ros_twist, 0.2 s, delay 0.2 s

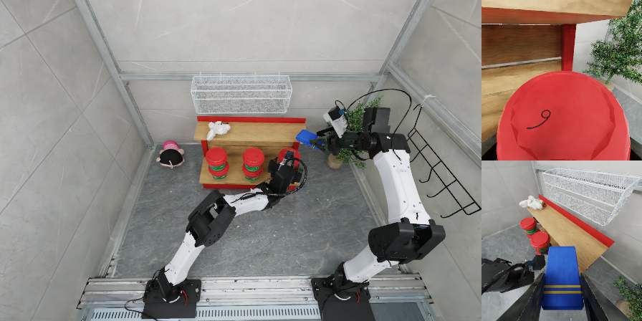R 413 -216 370, 56 70 -44, 78 -63 -1, 49. L 450 -151 187, 91 -36 -19, -37 -93 -2, 94. Camera -118 64 879, 64 -1 -77, -1 -100 0

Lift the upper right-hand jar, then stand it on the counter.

right_twist: {linear: {x: 0.003, y: -0.001, z: 0.003}, angular: {x: -0.04, y: -0.07, z: -0.01}}
right_gripper: {position: 0.006}
left_twist: {linear: {x: 0.000, y: 0.000, z: 0.000}, angular: {x: 0.00, y: 0.00, z: 0.00}}
left_gripper: {position: 0.090}
